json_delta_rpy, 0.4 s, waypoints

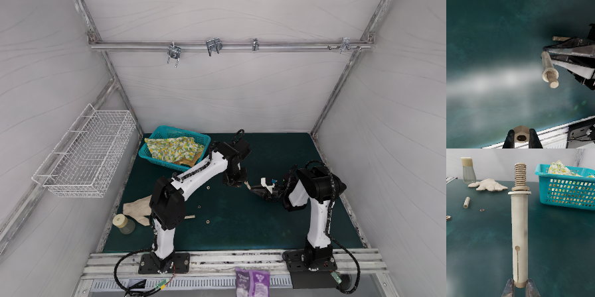R 304 -89 58, 16 98 -10, 99 -15 6, 10. L 271 -10 165, 1 -27 -96, -6 -96 27, 12. Camera -126 68 882, 65 -2 -76, -2 -100 1

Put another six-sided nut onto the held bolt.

{"right": {"position": {"x": 0.1, "y": 0.0, "z": 0.2}, "rotation": {"roll": 0.0, "pitch": 0.1, "yaw": 0.0}, "grip": 0.00}, "left": {"position": {"x": 27.9, "y": -20.5, "z": 10.6}, "rotation": {"roll": -4.9, "pitch": 1.9, "yaw": 5.5}, "grip": 0.00}}
